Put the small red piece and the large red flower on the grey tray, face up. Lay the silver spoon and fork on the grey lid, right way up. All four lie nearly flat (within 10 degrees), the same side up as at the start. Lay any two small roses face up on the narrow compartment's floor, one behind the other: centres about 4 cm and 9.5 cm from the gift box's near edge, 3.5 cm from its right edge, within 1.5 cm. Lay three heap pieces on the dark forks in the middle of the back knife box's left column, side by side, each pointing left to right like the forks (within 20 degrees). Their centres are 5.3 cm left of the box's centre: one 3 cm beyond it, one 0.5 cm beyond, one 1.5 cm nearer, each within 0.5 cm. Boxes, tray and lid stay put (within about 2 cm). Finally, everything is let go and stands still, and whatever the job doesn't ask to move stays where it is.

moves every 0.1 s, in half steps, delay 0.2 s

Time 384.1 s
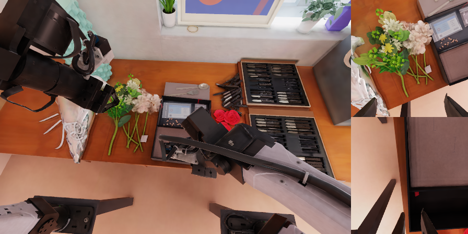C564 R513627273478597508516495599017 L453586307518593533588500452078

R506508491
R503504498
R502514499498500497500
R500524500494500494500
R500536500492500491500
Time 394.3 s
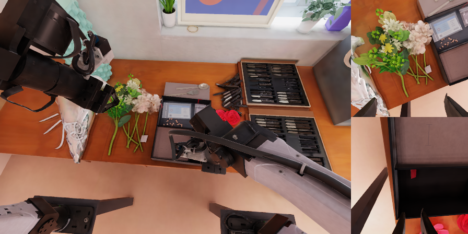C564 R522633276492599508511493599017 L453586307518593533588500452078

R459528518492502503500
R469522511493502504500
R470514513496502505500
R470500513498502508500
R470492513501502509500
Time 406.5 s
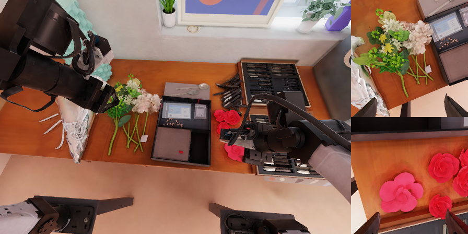C564 R552629286481596520516483597077 L453586307518593533588500452078

R496510501
R497510502
R497510502
R498508501
R499506498
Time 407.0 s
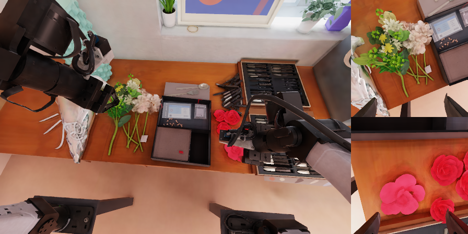C564 R552630286480596520515483597077 L453586307518593533588500452078

hold
hold
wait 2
R496512498493500500500
R491526497487500499500
R489538495483500500500
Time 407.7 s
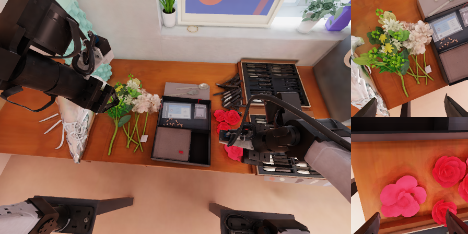C564 R551631286479596519515484598077 L453586307518593533588500452078

R492538498484500498500
R493538497484500498500
R494536494486500500500
R495530496487502499500
R495524496490502500500
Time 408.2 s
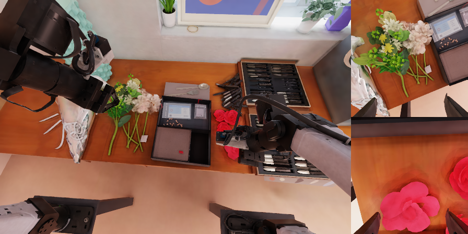C564 R551640285479598506515497599077 L453586307518593533588500452078

R494514499494502499500
R494504499
R494500499
R494500499
R494500499
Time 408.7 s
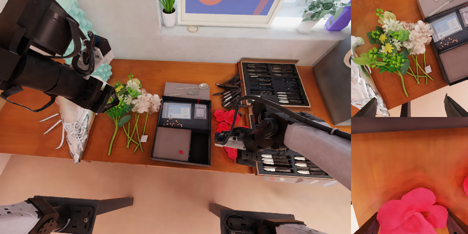C564 R551643284479598503515500599077 L453586307518593533588500452078

R494500499
hold
hold
hold
hold
R501500502500498500466
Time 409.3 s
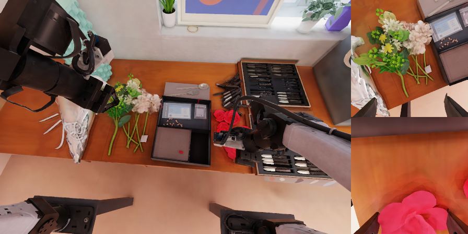C564 R550643284479598502515501599077 L453586307518593533588500452078

R503500501500498500466
R503500501500498500485
R503500501500498500494
R501500502500498500494
R501500502500500500494
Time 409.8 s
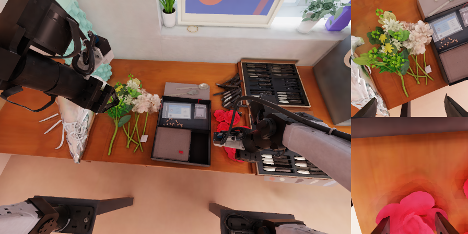C564 R550643284479598502515501599050 L453586307518593533588500452078

R501498502500500500504
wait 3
R501480504509498499500
R500462510516500499500
R500432514529500500500
R501410516537500501500
R491406516537500501500
R481410518533502502500
R445430533518504505500
R414440551507508507500
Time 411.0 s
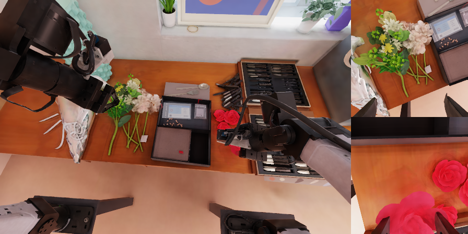C564 R548628287478595522513480597050 L453586307518593533588500452078

R381454559497512509500
R366470552490518510500
R354478538487522509500
R350480529487524509500
R351488516487524506500
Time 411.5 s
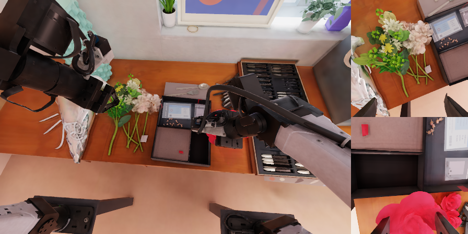C564 R524623295474595518511484598050 L453586307518593533588500452078

R354496505487524506500
R377510496487524502500
R398520492487524499500
R440522497491520497500
R468520502494518494500
